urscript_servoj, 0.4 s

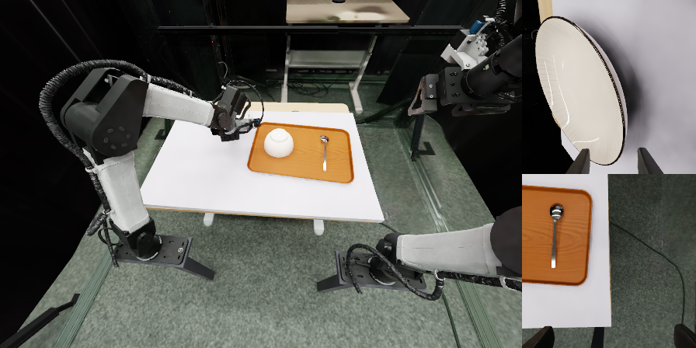R joints -13 77 96 -84 -5 -12, 273 -359 294, 43 -1 -90, 0 -100 1, 86. L joints -28 113 70 -11 -28 56, 454 162 56, 67 18 -72, -69 -19 -70, 34. Camera -97 -29 559, 56 8 -82, 9 -100 -3
servoj([-0.2246, 1.3471, 1.6770, -1.4576, -0.0811, -0.2048]) # right
rq_move(23) # right
servoj([-0.4847, 1.9720, 1.2142, -0.1997, -0.4902, 0.9811]) # left
rq_move(162) # left

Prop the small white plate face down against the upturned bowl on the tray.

servoj([-0.2254, 1.3491, 1.6821, -1.4488, -0.1013, -0.2117]) # right
rq_move(22) # right
rq_move(159) # left
